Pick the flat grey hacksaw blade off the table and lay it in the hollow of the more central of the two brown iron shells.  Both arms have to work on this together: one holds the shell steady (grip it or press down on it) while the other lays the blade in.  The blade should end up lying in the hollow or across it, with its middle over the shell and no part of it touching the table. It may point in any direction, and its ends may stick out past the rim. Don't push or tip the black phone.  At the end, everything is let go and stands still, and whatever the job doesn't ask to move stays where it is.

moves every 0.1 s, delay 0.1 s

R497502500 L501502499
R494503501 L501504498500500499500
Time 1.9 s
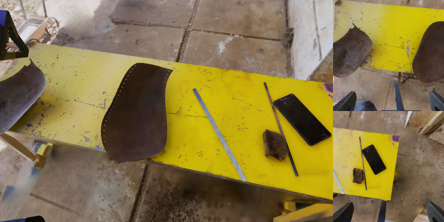C557 R605562303508588547599497490094 L427562317504589546599501489094

R486508502499499500494 L503510494500499497495
R478511504499498500494 L504512492501498496495
R467515505499497499490 L508515489503497493491
R463516505500498499493 L511515487505496490494
R456519506500497499488 L514520485505495485489
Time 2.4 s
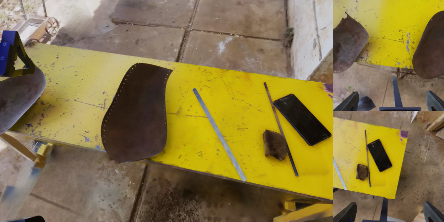C557 R596568304504591542600497497084 L428570314505591541600498491086

R453521508499497499491 L516523486505493482492
R448526510498496498485 L518528486505492478487
R445530512497495498489 L521530486505491475491
R442538514495494498484 L522532486505490471486
R441544516493493499489 L524532487506489469490
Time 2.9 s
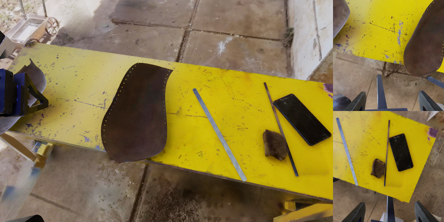C557 R573579306499593536599496513061 L432586304519590540598478501066

R440547516493492499483 L526533488506489468485
R439548515494492499489 L529533489506489467490
R442550514495493499484 L529530492506490468486
R444551513495493499490 L528529494506491470491
R452552512496495500490 L527525499507492473491
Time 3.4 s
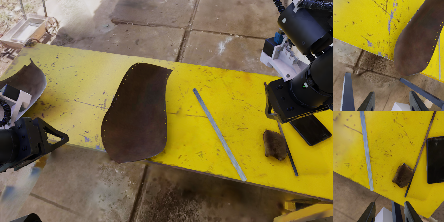C557 R548599310497597523595496530035 L440606295542580543583447518043

R456552511497496500495 L526524501507493475500
R464550508 L525519506507494479500
R469548506 L523515509507495482500
R479543504 L521508513507496486500
R485537504501503502500 L519504515507497489500
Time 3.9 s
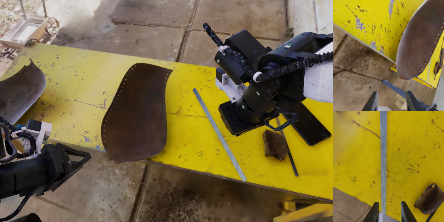C557 R533620313497598518593496537028 L448621292554569548567430526037

R490527503501503501500 L514498516507498492500
R493520502 L510495516506498494500
R495513500 L505492513505498495500
R497509498 L503492510505499497500
R499508497 L502493506504500497500
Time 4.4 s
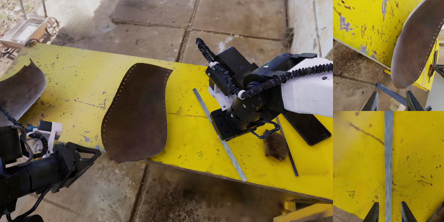C557 R531627314495598521594497535028 L452623296557563552561425524037

R499508496 L502495503503500498500
R500508495 L503496502502501498500
R500508494 L503496502502501498500
R500508494 L503496502502501498500
R500508494 L503496502502501498500
R501508494 L503496502502501498500
R501508494 L503496502502501498500
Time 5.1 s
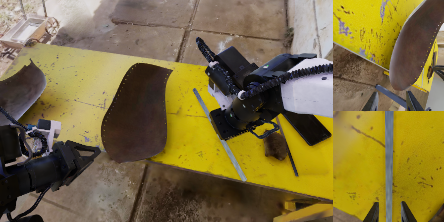C557 R530627315495598521594498535028 L452623296557563553561425524037

R501507495 L503496502
R501505496 L503496501
R501505497 L503497500
R501505496 L503497500
R501505497 L503497499
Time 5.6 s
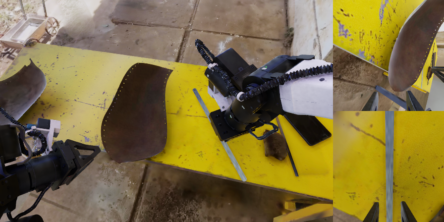C557 R530628314495598520594497535028 L452622297557562554561424523037

R501505497 L503498499
R501505497 L503498499
R501505497 L503498499
R501504497 L503498499
R501504497 L503498499
R501502497 L503498499
R501502498 L502498500
R501502498
R502502498
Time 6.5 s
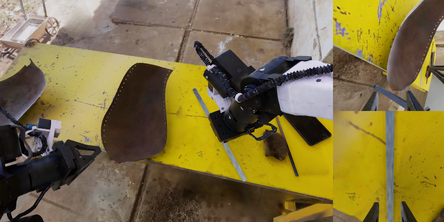C557 R530629314495598520594497534028 L452622296558561554560423523037

R502501498
R502502498
R502501498
R501501498
R502502498
R502501498
R501504499500500500500 L501501502501499499500
R501507499 L502504503
R501514500501500500500 L505509506
R500519501 L507512510501498499500
R499523502 L508514514501497500500
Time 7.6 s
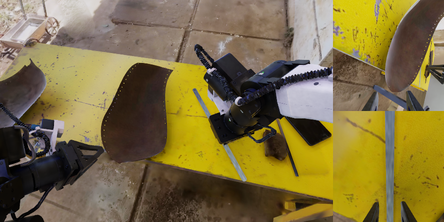C557 R530631313495598520594497534028 L454623297560560553559422521037

R499523503 L507514518501495501500
R498520503 L503510520503495502500
R498516503 L500506521504494503500
R498511503 L496502519505494503500
R499512502 L496501515504494503500
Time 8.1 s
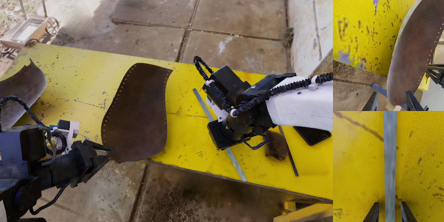C557 R530638314495598521594498534028 L459629299562560550557421523037

R501512500501500500472 L494500511504495503464
R502512498500500499472 L494502507502496503464
R503512496499500499489 L494503505501496503486
R504512495498500498489 L494504504501496503489
R504512495498500498489 L494504504501496503489
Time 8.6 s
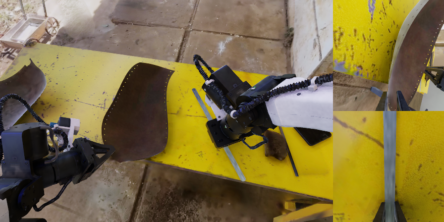C557 R529638315494597523594498534011 L459628301561558553557421522013

R504512495 L494503504501497504489
R504504495 L495503503500497504490
R504496495 L496503501500497504490
R503488495 L496503501500497504490
R502480496 L495503501500497503490
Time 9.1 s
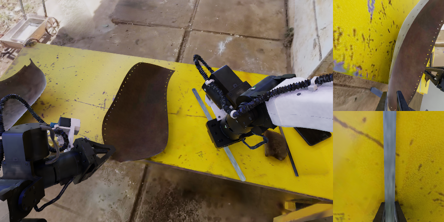C557 R529638315494597523594498534011 L460628301561558554557421521013

R498467498500500500490 L495505500499497503490
R494455500502501502490 L495505500499497503490
R484443505506502506490 L495505500499497503490
R475434509510503509490 L494505500499497503490
R463432515514505512490 L494505500499497503490
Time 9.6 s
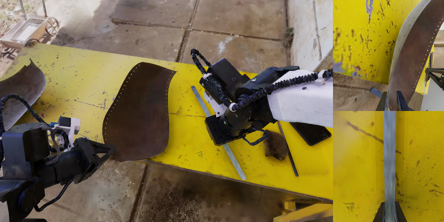C557 R527632315494597523594498534011 L460628301561558554557421521013

R457436517516506514490 L494505500499497503490
R450444520516508515490 L495505500499497503490
R446448524518509516490 L495505500499497503490
R438452531519509517490 L494505500499497503490
R434460535518508517490 L494505500499497503490
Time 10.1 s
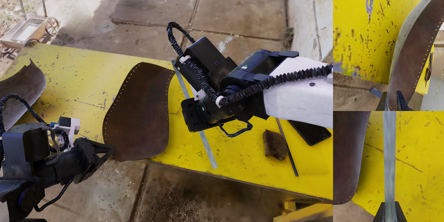C557 R510615319481591537595507530011 L460628301561558554557421521013

R434472535513507512490 L494505500499497503490
R437478533509506508490 L494505500499497503490
R440480530507505506490 L494505500499497503490
R448485524504504503490 L494505500499497503490
R461498515502503500490 L495505500499497503490
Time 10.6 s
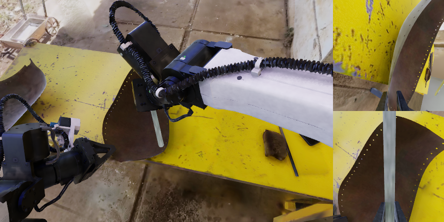C557 R480608331471581550595517527011 L460628301561558554557421521013

R470510509500503498490 L495505500499497503490
R485519502500503497490 L495505500499498503490
R493521499500503498490 L496505500499498502490
R499513499 L496504500499498502490
R500508502 L496505500498498502490
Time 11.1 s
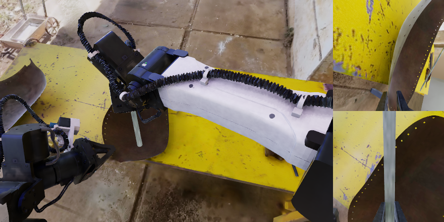C557 R472616331474583549595515526011 L460628301561558555557421521013

R499501505503502501490 L496505500498498502490
R497495506504501502490 L496505500499498502490
R497493506504501502490 L496505500498498502490
R497494506504501502490 L496505500498498502490
R498494505503501502490 L496505500498498502490
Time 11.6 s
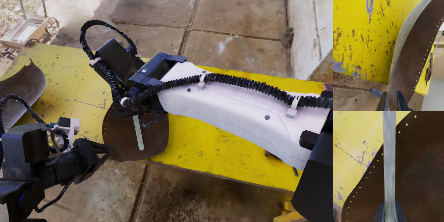C557 R472618331474584549596515525011 L460628301561558555557421521013

R498494505503501502490 L496505500499498502490
R498494505503501502490 L496505500499498502490
R498493505503501502490 L497504500499498502490
R498493505503501502490 L497504499499498502490
R498493505503501502490 L497504500498498502490
R498493505503501502490 L496505500498498502490
R498493505503501502490 L496505500498498502490
R498493505503501502490 L496504500498498502490
R498494505503501502490 L497504500498498502490
R499496504503501503490 L497504500498498502490
R500499503503501506490 L496504500498498502490
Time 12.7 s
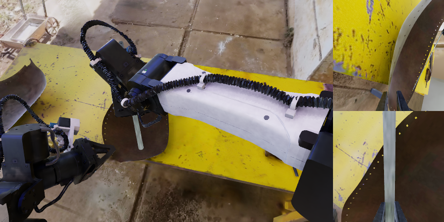C557 R472618331474583549596515525011 L460628301560558555557421521013

R501500503503502509490 L496505500498498502490
R500493504504501511490 L496504500498498502490
R502492502502501510490 L497505500499499503490
R501493501501501507490 L497505500499499503490
R500495501500500505490 L496505500499499503490
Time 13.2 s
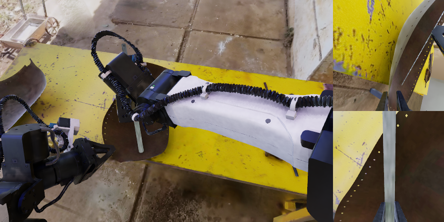C557 R472622331469579553595520525011 L460628301560558555557420521012

R500495501499500504517 L496504500499499503490
R501496500499499503517 L496504500499499503490
R502496499498499502514 L497504500
R500491501499499503500 L497504500
R499488503500499504500 L497504500499499503490
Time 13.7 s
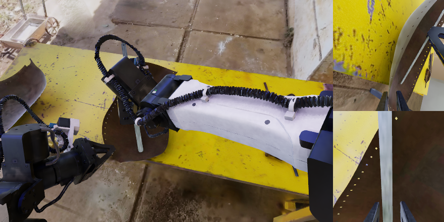C557 R473624330469579553595521525027 L460628301560558555557421522012

R499488503500499504500 L496504500499499503490
R500485502500500504500 L496504500499499503490
R501482502500500503500 L496504500499499503490
R503475500500500503500 L497504500
R505467498500500503500 L497505500
R509457493500499503500 L497504500
R513446490501499504500 L496504500
R519438485501499504506 L496504500499499503532
R524439481501500503506 L496504500499499503532
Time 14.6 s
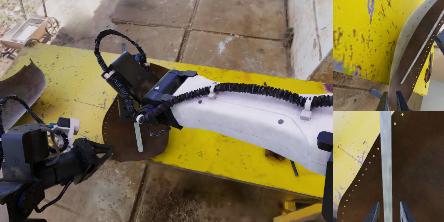C557 R474618329468579553595522524028 L459628301560558555557421522016

R529448476500500502509 L497501498499500502523
R533457474499500501506 L498497496
R535466473498500500507 L497490494
R534470473 L494483493
R530473476499499501506 L493477491
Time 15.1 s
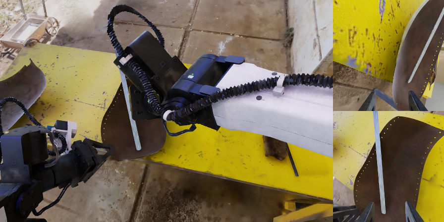C557 R484604321467578553594523524041 L457629300556562555559424525043

R527476478 L494472488501503498500
R520479483 L497473486500505497500
R515483486 L499475483499506497500
R509485491 L502480484498506496500
R506487493 L504483487499506496500
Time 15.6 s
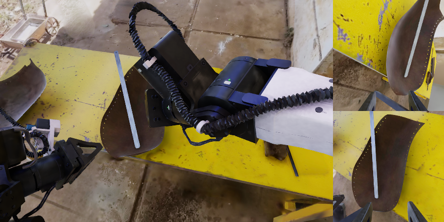C557 R492600316467578553594523524045 L452622298553561559561424524043

R505486494 L506486491500506496500
R505486494 L507487495501505496500
R505486494 L507486499503505496500
R505486494 L506485501504504496500
R505486494 L506484502504504496500
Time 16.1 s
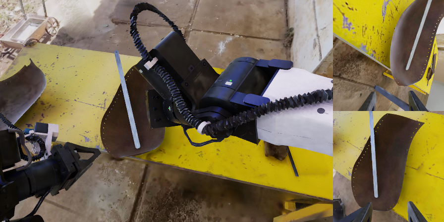C557 R492600316468578553594523524045 L452622294554563555561425526043

R504487495 L505484503504503496500
R502492496 L505484503504503496500
R501499498 L505484503504503496500
R500503499 L505484503504503496500
R500503499 L505484504505503496500
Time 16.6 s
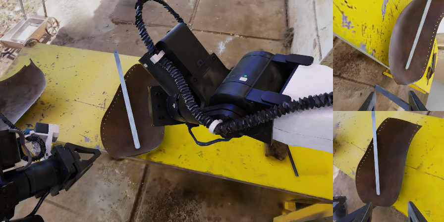C557 R493596314466577553594524525045 L452622294555563554561425526043

R500503499 L505484504505503496500
R500502499 L505484504505503496500
R500502500 L505484504505503496500
R500503500 L505484504505503496500
R500502500 L505484504505503496500
R500502500 L504486503504502497500
R500502500 L503490502503502498500
R500502500 L502495500
R500502500
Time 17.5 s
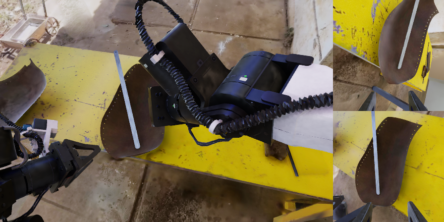C557 R493596314466578553594524525045 L453618295558560556559422522043

R500502500
hold
hold
hold
hold
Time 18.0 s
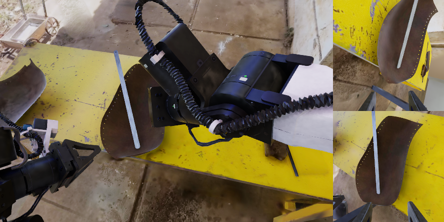C557 R493596314466578553594525525045 L453618295558559556559422522043

hold
hold
hold
hold
hold
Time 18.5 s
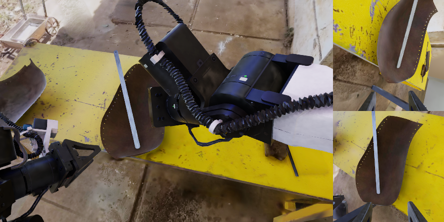C557 R493596314466578553594525525045 L453618295558559555559422522043

hold
hold
hold
hold
hold
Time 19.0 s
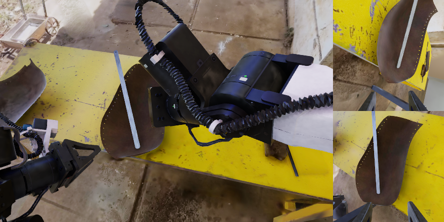C557 R493596314466578553594525525045 L453618295558559555559422522043

done
